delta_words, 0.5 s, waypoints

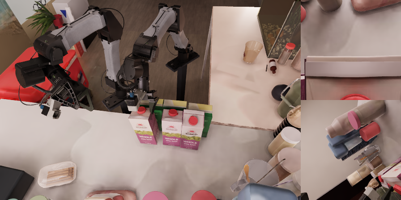R -246 464 373, 65 37 -66, 8 83 55, 92. L -75 595 427, -4 78 -62, -97 11 21, 68. Camera 781, -6 77 64, 100 8 0

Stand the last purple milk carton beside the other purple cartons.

R open 1 L right 19 down 10 away 12 tipnear 1 tipleft 1 close 41
